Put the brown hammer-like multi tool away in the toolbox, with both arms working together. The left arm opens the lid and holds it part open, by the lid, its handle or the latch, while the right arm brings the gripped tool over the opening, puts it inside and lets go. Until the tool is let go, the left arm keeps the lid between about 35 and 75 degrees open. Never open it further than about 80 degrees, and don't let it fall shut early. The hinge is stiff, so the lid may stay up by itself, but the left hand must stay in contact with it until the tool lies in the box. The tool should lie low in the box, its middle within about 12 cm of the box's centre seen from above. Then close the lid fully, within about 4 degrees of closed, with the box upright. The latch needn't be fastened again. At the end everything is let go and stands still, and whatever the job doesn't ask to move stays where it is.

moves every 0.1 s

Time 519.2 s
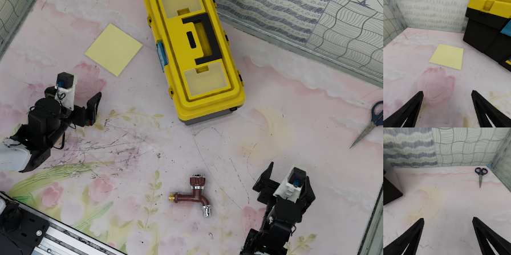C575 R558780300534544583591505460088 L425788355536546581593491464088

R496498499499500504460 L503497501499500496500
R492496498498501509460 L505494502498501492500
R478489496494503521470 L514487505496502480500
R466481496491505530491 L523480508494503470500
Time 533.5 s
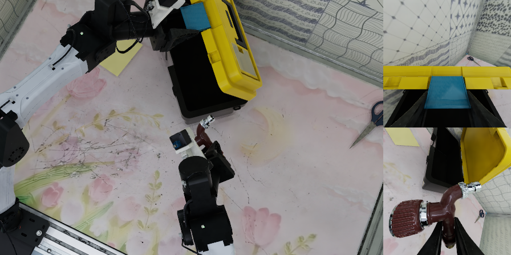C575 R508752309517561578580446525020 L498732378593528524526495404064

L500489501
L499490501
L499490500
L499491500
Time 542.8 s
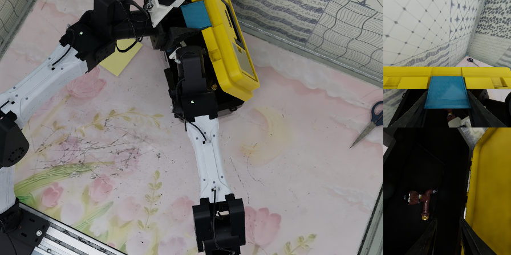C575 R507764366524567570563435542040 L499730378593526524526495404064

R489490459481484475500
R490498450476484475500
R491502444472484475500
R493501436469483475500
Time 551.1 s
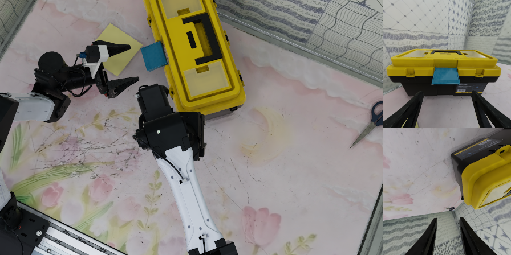C575 R504752314544586527501470595040 L462765366597499524524496403086

hold
hold
hold
hold
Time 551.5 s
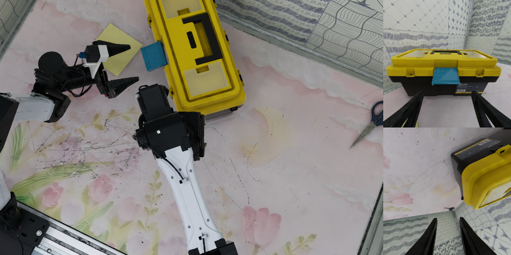C575 R504752314544586527501470595040 L462765366597499524524496403086

hold
hold
hold
hold
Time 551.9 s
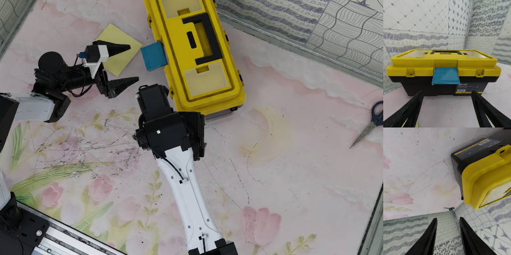C575 R504752314544586527501470595040 L462765366597499524524496403086

done
